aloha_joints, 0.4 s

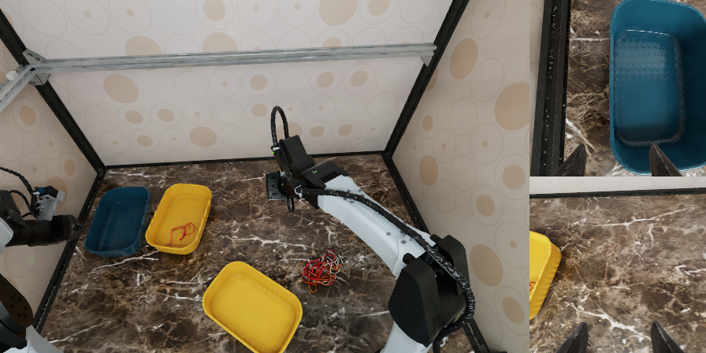R joints 28 102 92 -41 5 21, 431 -95 218, 60 22 -77, 14 -98 -16, 52. L joints 34 106 81 -41 26 25, 396 486 126, 54 -16 -83, 1 -98 19, 52. Camera -42 -36 808, 65 -3 -76, -6 -100 -1
[0.595, 1.848, 1.410, -0.722, 0.453, 0.442, 0.56, 0.491, 1.775, 1.603, -0.710, 0.092, 0.365, 0.56]

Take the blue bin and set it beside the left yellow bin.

done
